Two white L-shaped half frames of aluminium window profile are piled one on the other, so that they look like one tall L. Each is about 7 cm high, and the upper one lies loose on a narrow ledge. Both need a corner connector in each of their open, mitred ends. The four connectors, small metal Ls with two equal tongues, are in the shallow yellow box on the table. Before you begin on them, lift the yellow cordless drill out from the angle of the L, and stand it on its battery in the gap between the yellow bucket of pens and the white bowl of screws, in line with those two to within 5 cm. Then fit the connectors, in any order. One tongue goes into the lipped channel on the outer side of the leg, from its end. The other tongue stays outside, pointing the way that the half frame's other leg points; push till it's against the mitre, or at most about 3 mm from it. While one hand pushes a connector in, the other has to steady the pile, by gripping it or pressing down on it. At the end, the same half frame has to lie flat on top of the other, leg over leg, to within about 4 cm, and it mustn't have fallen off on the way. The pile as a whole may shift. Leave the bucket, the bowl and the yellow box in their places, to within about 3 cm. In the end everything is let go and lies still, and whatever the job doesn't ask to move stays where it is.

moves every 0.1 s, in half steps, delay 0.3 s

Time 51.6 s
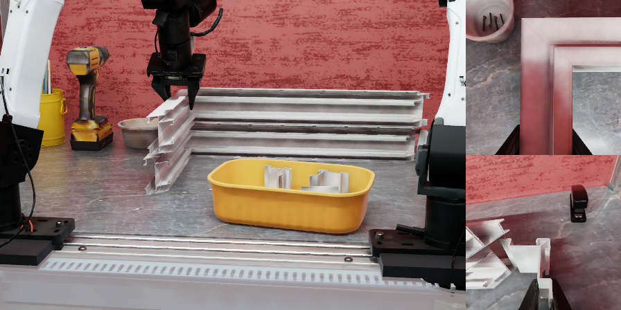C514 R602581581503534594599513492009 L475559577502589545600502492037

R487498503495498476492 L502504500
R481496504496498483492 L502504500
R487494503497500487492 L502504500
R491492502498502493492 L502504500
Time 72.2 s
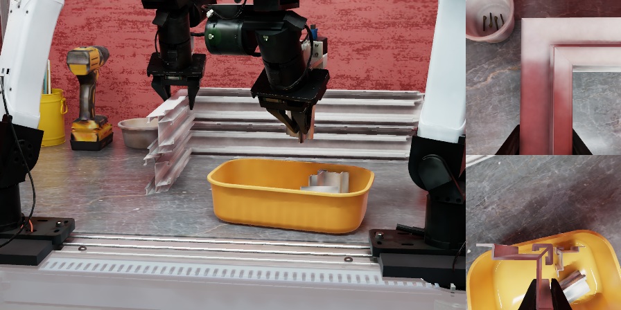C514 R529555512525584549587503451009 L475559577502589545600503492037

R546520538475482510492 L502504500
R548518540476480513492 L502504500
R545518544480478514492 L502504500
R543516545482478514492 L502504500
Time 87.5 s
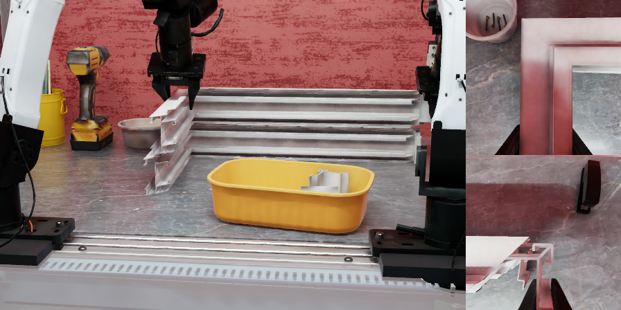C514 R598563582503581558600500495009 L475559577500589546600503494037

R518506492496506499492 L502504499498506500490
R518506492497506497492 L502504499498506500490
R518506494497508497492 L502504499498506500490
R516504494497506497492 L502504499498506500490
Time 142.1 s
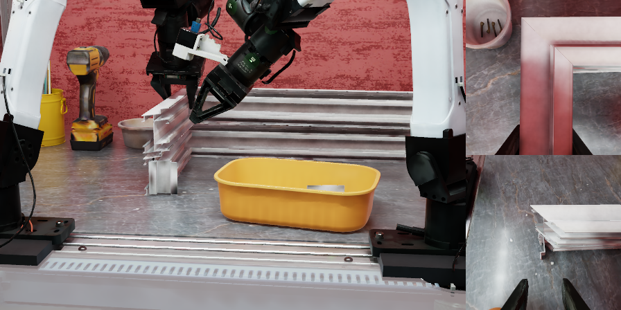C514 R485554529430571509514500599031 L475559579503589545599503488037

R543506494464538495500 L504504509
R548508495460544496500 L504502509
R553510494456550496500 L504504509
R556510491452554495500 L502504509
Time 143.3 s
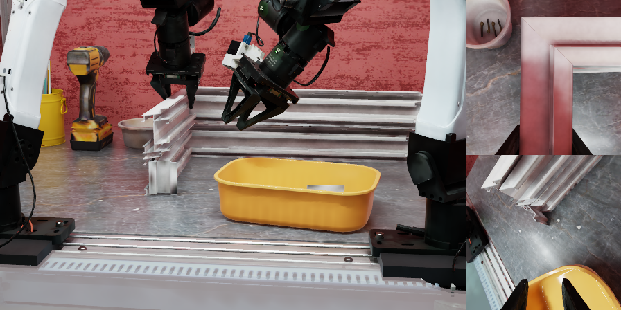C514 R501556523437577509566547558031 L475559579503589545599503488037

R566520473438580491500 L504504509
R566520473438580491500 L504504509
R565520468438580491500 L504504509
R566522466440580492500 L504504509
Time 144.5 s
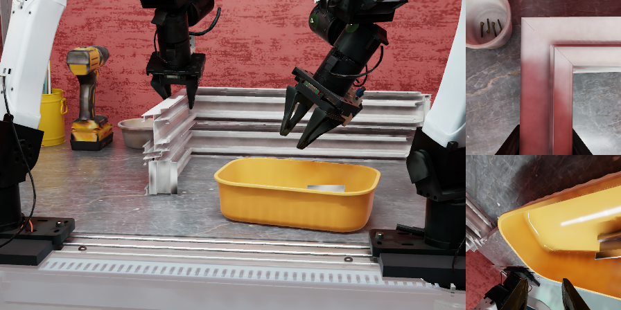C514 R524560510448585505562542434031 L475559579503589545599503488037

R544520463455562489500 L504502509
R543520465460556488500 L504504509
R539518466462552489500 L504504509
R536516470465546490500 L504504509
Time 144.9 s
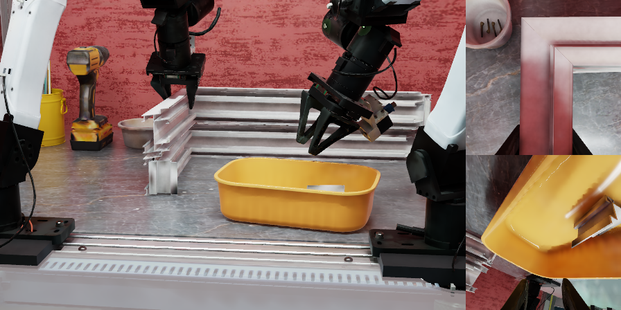C514 R529562506450587504538526411031 L475559579503589545599503488037

R534516471470540489500 L504504509
R531514475474534490500 L504504509
R528514478476528490500 L504504509
R525512481480522489500 L504504509
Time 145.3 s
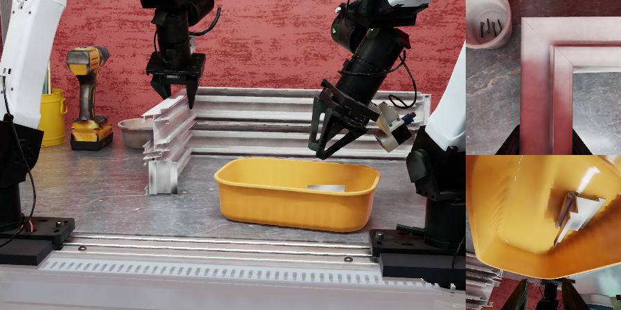C514 R533563503452588503517512402031 L475559579503589545599503487037

R522512485484514490500 L504504509
R520510484488510491500 L504504509
R518510486490506491500 L504504509
R518510486490506491500 L504504509
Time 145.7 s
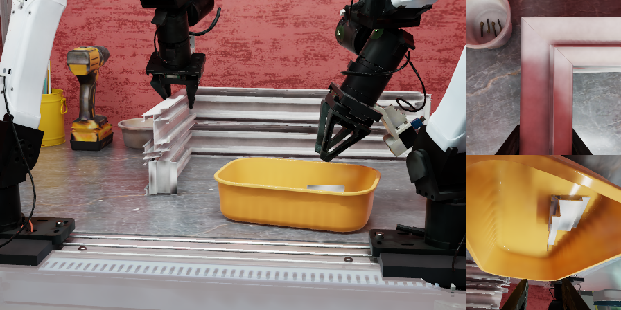C514 R534564501453588502506505400031 L475559579503589545599503487037

R517510488490506491500 L504502509
R515510489492504492500 L504504509
R510508492493502494500 L504504509
R505506495 L504504509
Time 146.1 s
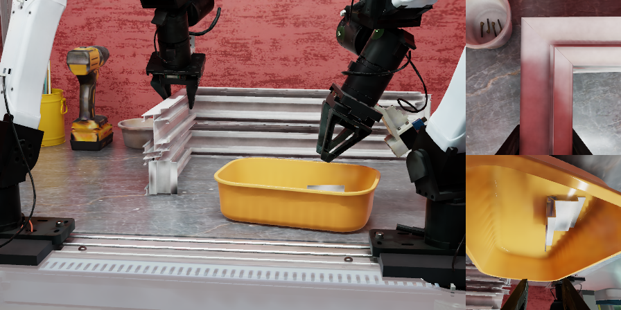C514 R535564501453588501504503400031 L475559579503589545599503487037

R502504499 L504504509
L504504509
L504504509
L502504509
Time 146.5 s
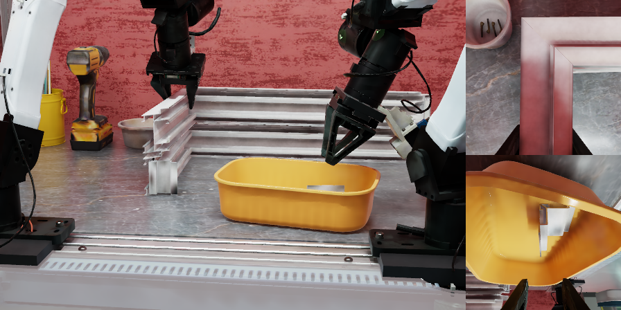C514 R537565499456590499502500400031 L475559579503589545599503487037

L504504509
L504504509
R500508502 L504504509
R499516504502500499500 L504504509
R501530506 L504504509
R500538510505502497500 L504504509
R497538514507500498500 L504504509
R496534516509500498500 L504504509
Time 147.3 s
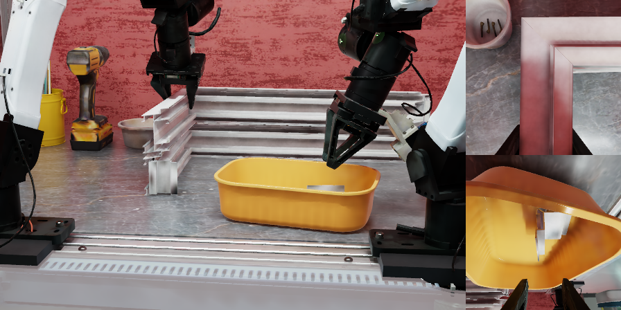C514 R537567499457590497502498400031 L475559579503589545599503487037

R494528517508500500500 L504504509
R493524513508500502500 L504504509
R491514512508500502500 L504504509
R491512510506500501500 L504504509
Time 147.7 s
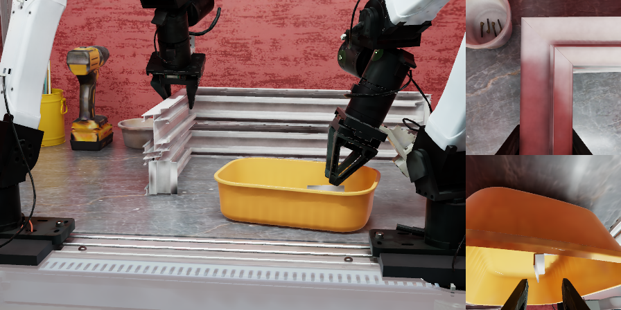C514 R538573499459591497501498400031 L475559579503589545599503487037

R491512510506498501500 L504504509
R492514506 L504504509
R493516504 L504504509
R493516504 L504504509
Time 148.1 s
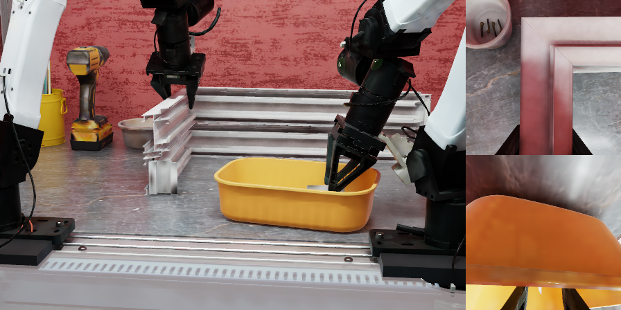C514 R538576500459591499500499400031 L475559579503589545599503487037

R492514506 L504504509
R492508506 L504504509
R492502506 L504504509
R494500507 L504504509
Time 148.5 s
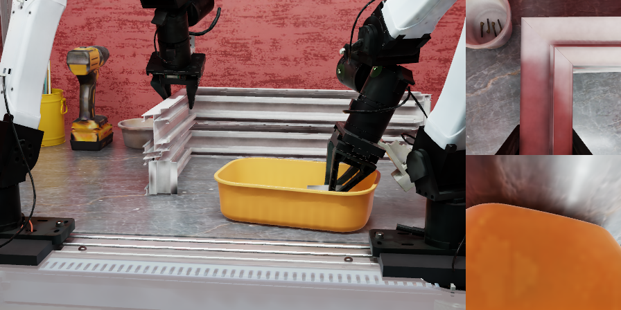C514 R538578499459591499500499400031 L475559579503589545599503487037

R495500505 L504504509
R495500503 L504504509
R495502503 L504504509
L504504509
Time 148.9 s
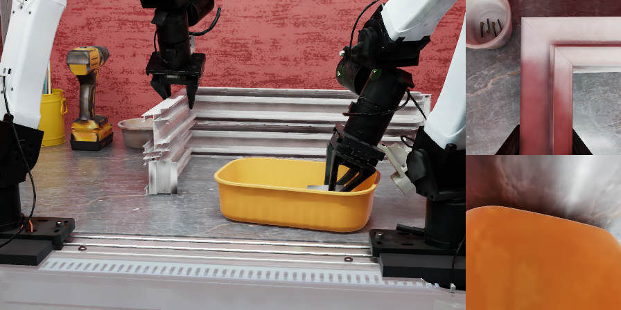C514 R538579500459591499500499400031 L475559579503589545599503487037

L504504509
L504504509
L504504509
L504504509
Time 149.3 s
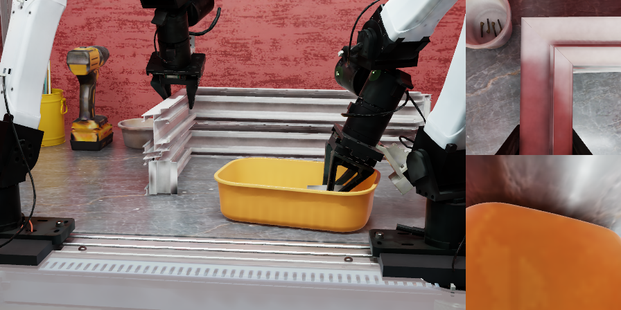C514 R537579500458591500501501400031 L475559579503589545599503487037

L504504509
L504504509
R500500498500500500469 L504504509
R500500498500500500469 L504504509
R500500498500500500489 L504504509
R500500498500500500492 L504504509
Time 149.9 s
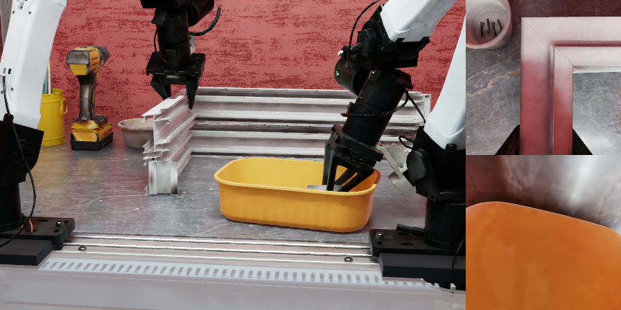C514 R537579500458591500501501400021 L475559579503589545599503487037

R500500498500500500492 L504504509
R500500498500500500492 L502504509
R500480498 L504504509
R500462500 L504502509
R500428502 L504504509
R497396512 L504504509
R494370517 L504504509
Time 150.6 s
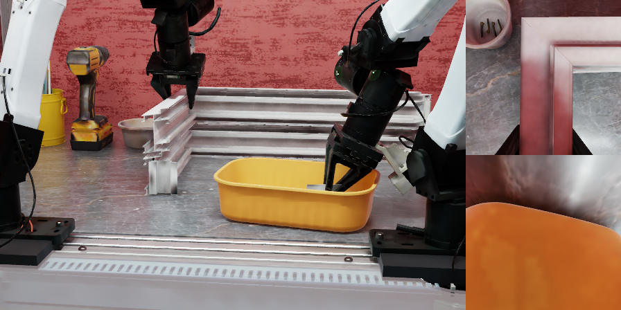C514 R537579500459591500501500400009 L475559579503589545599503487037

R495364511 L502504509
R500406500494500499492 L504504509
R505454489490500498492 L504504509
R509492481489500495492 L504504509
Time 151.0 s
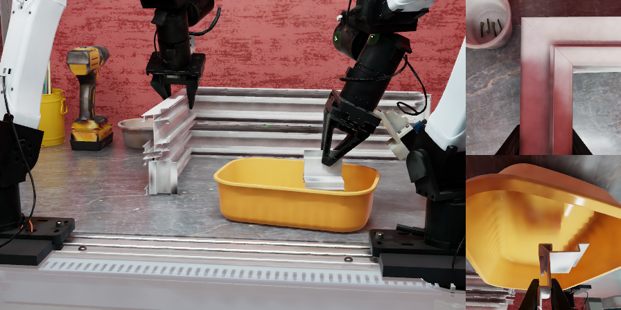C514 R536564503457590503501504400009 L475559579503589545599503487037

R507496487493500496492 L504504509
R503492497 L504504509
R502492499 L504504509
R500492502 L504504509
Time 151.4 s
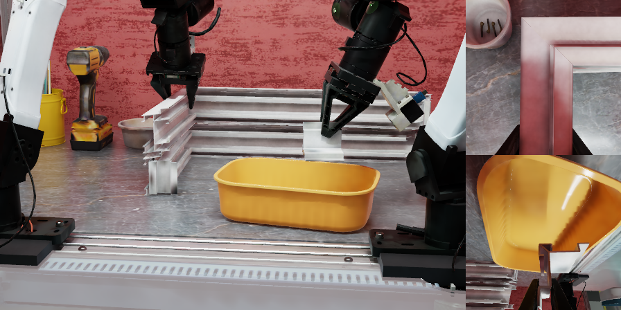C514 R536556503458591501501502400009 L475559579503589545599503487037

R499490504 L504504509
R499492506 L504504509
R499494504 L504504509
L504504509
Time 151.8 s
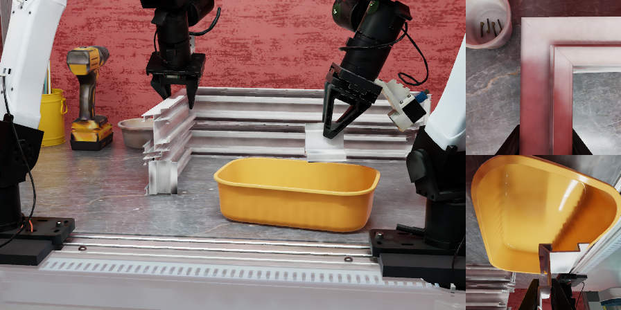C514 R536556502459591500501500400009 L475559579503589545599503487037

L502504509
L504504509
R493498502506492501492 L502504509
R487494503512486503492 L502504507
R476490505520474503492 L502504507
R468486507528464503492 L503504505
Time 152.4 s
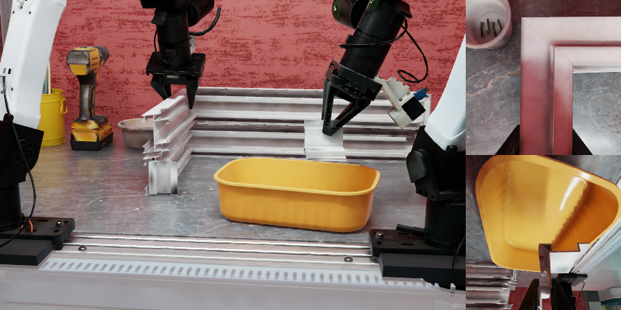C514 R536555503459591500501501400009 L475559579503589545599503487037

R465484510534460504492 L501504502
R464482514538458505492 L502504500
R463482516540458505492 L502504499500494498490
R461482517540458505492 L500504498
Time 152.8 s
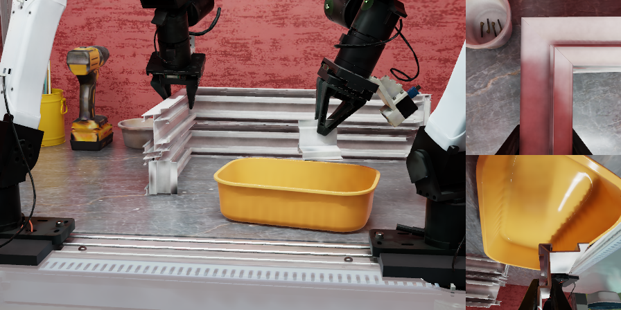C514 R533554502459591501514507401009 L475559579503589545599503487037

R461482517539458507492 L501504496500494498490
R460480519539458507492 L501504494500494498490
R459482517539456507492 L499504494500494498490
R459482517542456506492 L499504494500494498490
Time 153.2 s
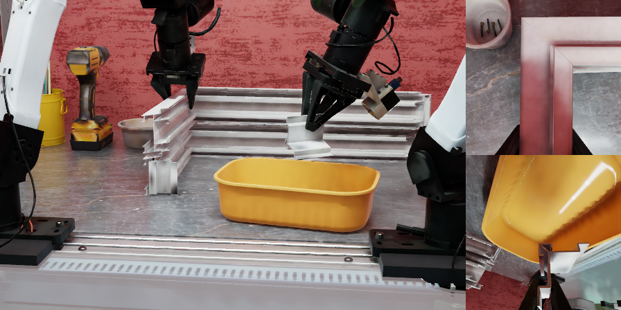C514 R528552501457590505535522409009 L475559579503589545599503487037

R457482516544456506492 L499504494500494500490
R456482518544456506492 L499504494500494500490
R456484518544458506492 L499504494500494500490
R458486519544458506492 L499504494500494500490
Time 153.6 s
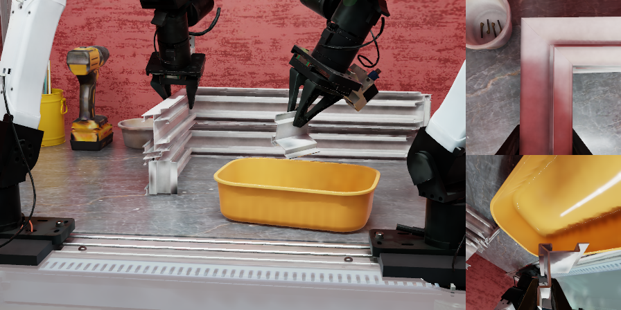C514 R523551502453588509553536423009 L475559579503589545599503487037

R457488516544458506492 L499504494500494500490
R457492516544458506492 L499504494500494500490
R457496514544458506492 L499504494500494500490
R457496514544458506492 L501504494500494500490
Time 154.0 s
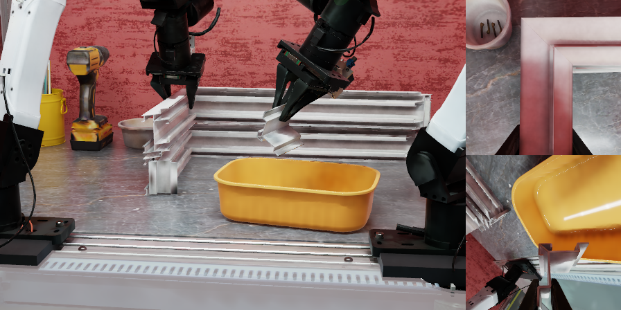C514 R517549503450585513567548443009 L475559579503589545599503487037

R457496516546458507492 L499504494500494500490
R455494516546458507492 L499504494500494500490
R453496515546458507492 L499504494500494500490
R451498515546458507492 L499504494500494500490
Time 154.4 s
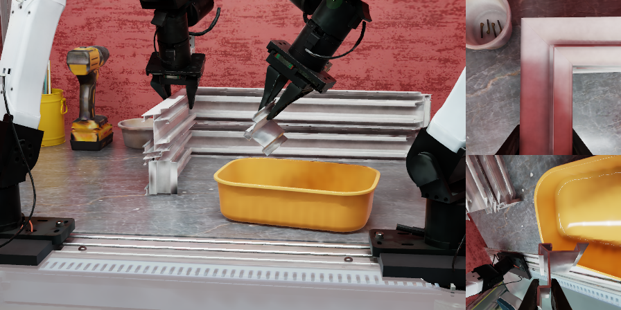C514 R512548503445582517576557468009 L475559579503589545599503487037

R451500517546460507492 L499504494500494500490
R451502517548460505492 L499504494500494500490
R451500517548460507492 L499504494500494500490
R451500515550460508492 L499504494500492500490
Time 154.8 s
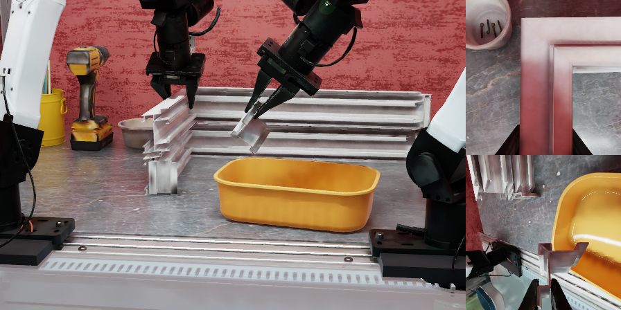C514 R507548503440578519579561495009 L475559579503589545599503487037

R449500515550460508492 L499504494500492500490
R449500515550460508492 L499504494500494500490
R447498516551460510492 L499504494500494500490
R447498514551462510492 L499504494500492500490
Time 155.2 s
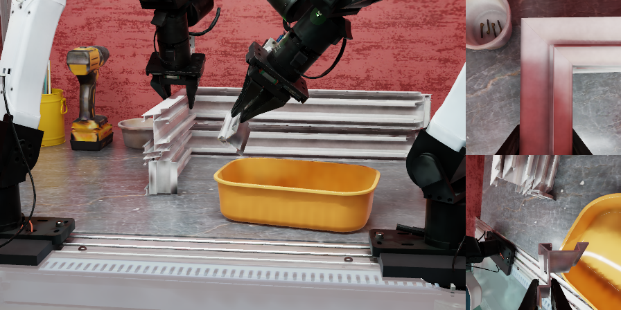C514 R502549504436574521577560522009 L475559579503589545599503487037

R448500512551462510492 L499504494500494500490
R446498512552462513492 L499504494500494500490
R447498514552462513492 L499504494500492500490
R446498512552464513492 L499504494500492500490
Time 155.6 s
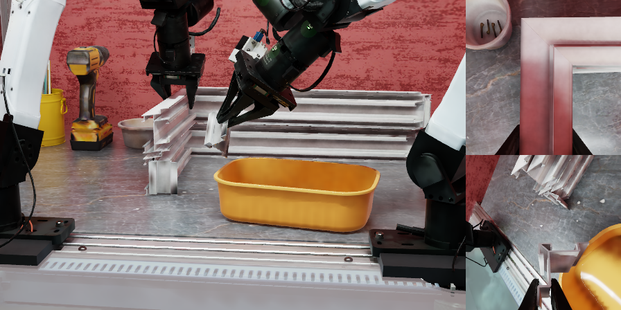C514 R496552505432570522570553548009 L475559579503589545599503487037

R444496511554464513492 L499504494500494500490
R445496507554462515492 L499504494500492500490
R446496510554464515492 L499504494500492500490
R447496508554464515492 L499504494500492500490
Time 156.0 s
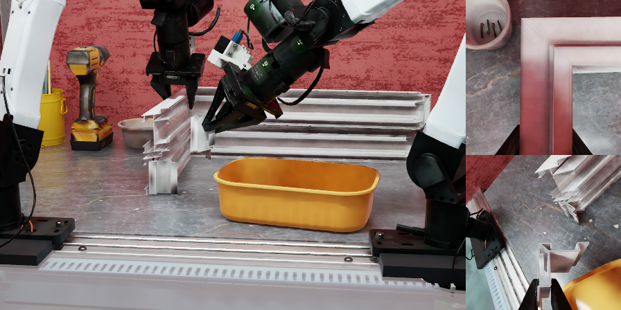C514 R491554506427565523559542569009 L475559579503589545599503487037

R445494505555464517492 L499504494500492500490
R446494503555464517492 L499504494500494500490
R448494502555462517492 L501504494498494500490
R447492499555462517492 L499504494500492500490
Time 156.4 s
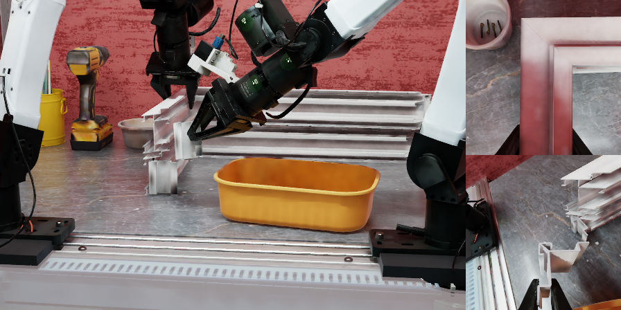C514 R485558507423559524546525585009 L475559579503589545599503487037

R447490498553462519492 L499504494500492500490
R452488495549464518492 L499504494500494500490
R460484495541470518492 L499504494500494500490
R469482499531478518492 L499504494500492500490
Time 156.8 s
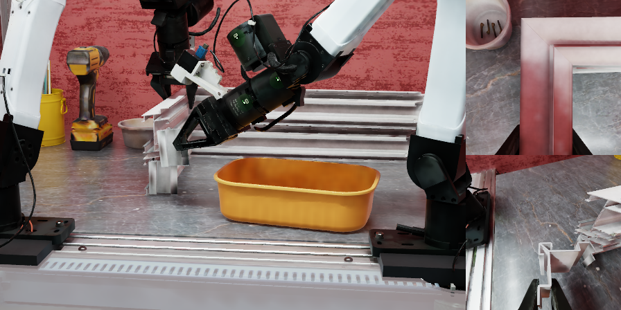C514 R479561508418553523531505595009 L475559579503589545599503487037

R475482502523484516492 L499504494500492500490
R480484506517486514492 L499504494498492500490
R481484510513488513492 L499504494498494500490
R481482512513490513492 L499504494500492500490
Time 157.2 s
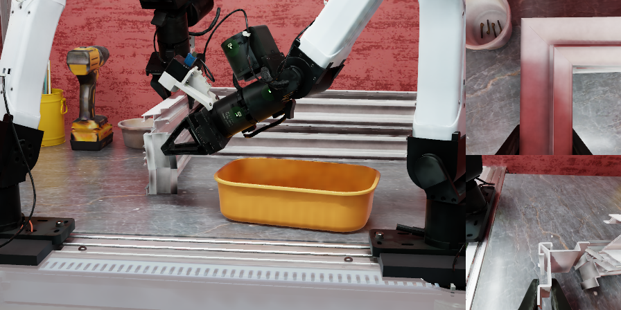C514 R474563509415548521519490598009 L475559579503589545599503487037

R480476516511492513492 L501504494500494500490
R483472512511494515492 L499504494500492500490
R484470508509494514492 L499504494500492500490
R486474505507496514492 L499504494500492500490
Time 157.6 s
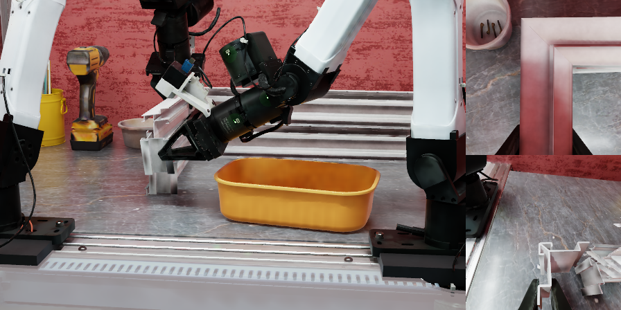C514 R473565509414547519514486598009 L475559579503589545599503487037

R487476503505496514492 L499504494498492500490
R487476503505496514492 L499504494498494500490
R489478503505496514492 L499504494500494500490
R491480504505498512492 L499504494500492500490
